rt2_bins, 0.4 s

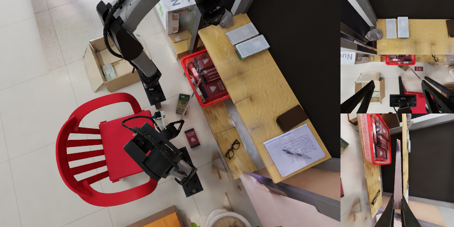R 67 -13 475, 91 31 -27, 29 -3 96, 12. L 279 277 766, 47 -1 -88, 0 -100 1, 93. Camera -26 -98 1232, 8 19 -98, 93 -37 0

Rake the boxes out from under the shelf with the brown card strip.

0 140 140 138 181 129 115 255 128 128 128 128 128 128 0
